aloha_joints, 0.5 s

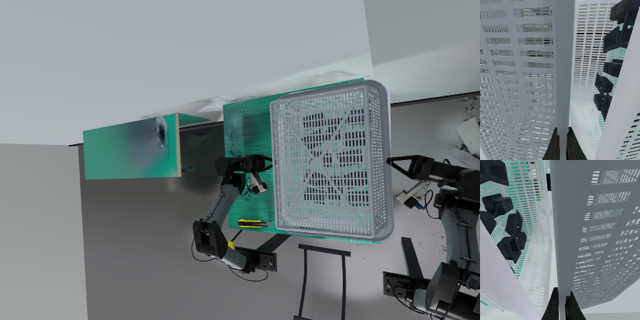R joints -12 118 62 56 -86 -89, 444 -236 182, 29 96 0, 1 -1 100, 8. L joints -2 124 73 50 87 90, 444 123 179, 1 -100 0, -1 0 -100, 8. Camera 469 -217 1038, -1 49 -87, -3 -87 -49
[-0.042, 2.168, 1.279, 0.881, 1.517, 1.570, 0.09, -0.213, 2.055, 1.089, 0.977, -1.494, -1.549, 0.09]

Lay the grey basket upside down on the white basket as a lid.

[-0.045, 2.171, 1.282, 0.900, 1.501, 1.552, 0.06, -0.212, 2.058, 1.091, 0.993, -1.506, -1.534, 0.05]
